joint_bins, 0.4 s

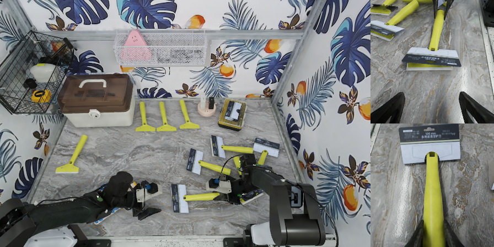R joints 0 81 31 -40 -43 -91, 184 -190 27, 0 68 -73, 100 0 0, 27. L joints -44 71 17 13 27 21, 160 44 50, 17 -79 -59, -98 -21 1, 77. Camera -128 -61 883, 62 -1 -78, -1 -100 0

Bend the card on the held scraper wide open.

131 126 126 131 127 133 0 125 188 150 159 142 141 217
